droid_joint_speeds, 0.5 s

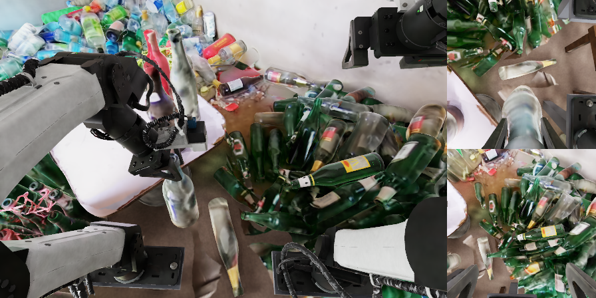R joints -12 77 99 -84 -7 -12, 276 -239 590, 49 1 -87, 3 -100 0, 94. L joints -4 67 52 -76 28 83, 162 109 412, -4 -47 -88, -100 -4 7, 36. Camera -83 -1 832, 58 3 -81, 4 -100 -1

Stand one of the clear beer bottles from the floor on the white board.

[0.00, 0.00, 0.00, 0.00, 0.00, 0.00, 0.00, 0.07, -0.08, 0.43, -0.18, -0.05, -0.72, 1.00]
